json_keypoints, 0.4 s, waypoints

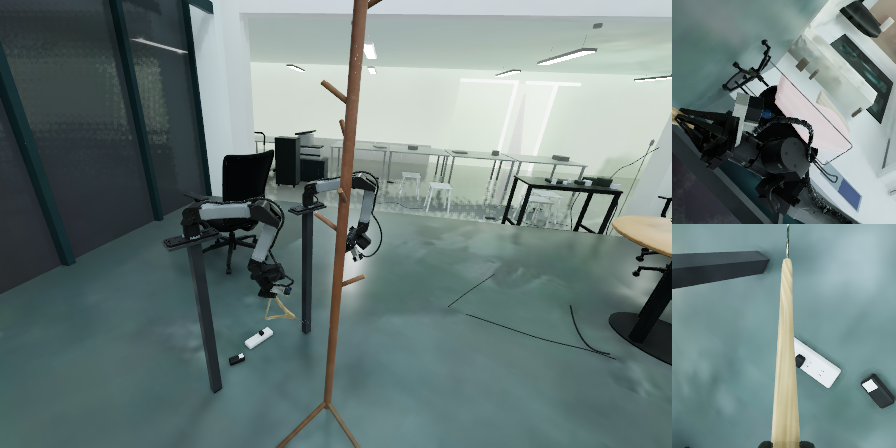R 162 -35 551, -14 46 -87, 44 -76 -47, 12. L 270 298 703, 24 -92 -32, 71 -6 70, 59. Camera 1148 -680 1417, -63 67 -38, 71 70 5
{"right": {"points": [178.0, -90.8, 655.9, 154.6, -22.8, 558.5, 168.5, -47.1, 543.4]}, "left": {"points": [240.8, 408.0, 741.9, 298.3, 296.0, 731.2, 241.7, 300.4, 675.7]}}

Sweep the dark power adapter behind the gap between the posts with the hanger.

{"right": {"points": [219.1, -128.1, 680.4, 202.6, -42.3, 597.6, 204.9, -57.0, 584.3]}, "left": {"points": [240.6, 408.2, 740.8, 298.6, 296.1, 731.2, 241.1, 300.0, 675.3]}}
